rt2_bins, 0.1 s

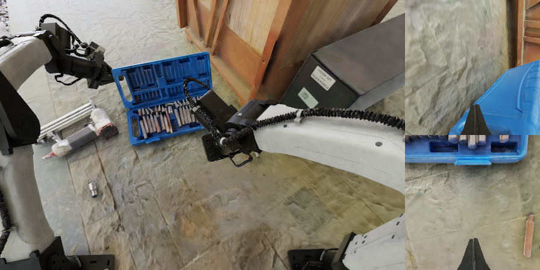R 292 -53 59, 32 8 -94, 26 -96 0, 0. L 553 271 89, 31 -72 -62, 6 -63 77, 0. Camera 45 4 561, 50 -2 -86, -2 -100 1

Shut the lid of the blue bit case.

0 128 128 128 128 128 128 255 119 123 132 130 134 128 255
